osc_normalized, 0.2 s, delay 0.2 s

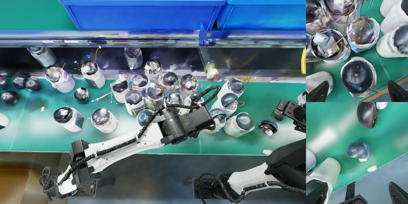R 254 -555 159, 5 -4 -100, -58 -81 0, 93. L 253 -150 179, 49 -24 -84, -44 -90 0, 90. Camera 43 -33 825, 39 1 -92, 1 -100 0

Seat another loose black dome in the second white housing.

[0.000, 0.000, 0.000, 0.000, 0.000, 0.000, -1.00, -0.022, 0.080, 0.042, -0.004, -0.002, 0.002, -0.92]
